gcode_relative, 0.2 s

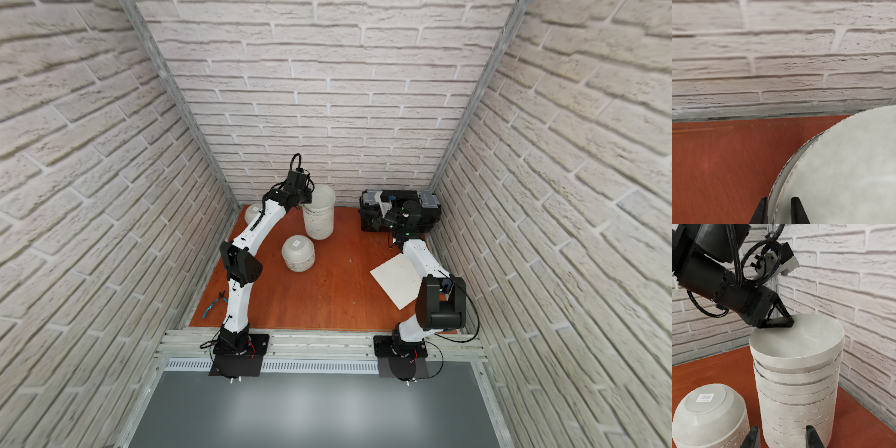R 420 -157 328, 47 88 -1, 88 -47 -2, 23. L 563 98 280, 81 -8 -59, -6 -100 5, 11. Camera -112 -50 877, 64 0 -77, 1 -100 1

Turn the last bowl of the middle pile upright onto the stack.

T1 G91 G1 X0.0 Y0.0 Z0.0 A0.0 B0.0 C0.0 S23.8
T2 G91 G1 X0.0 Y0.0 Z0.0 A0.0 B0.0 C0.0 S0.0
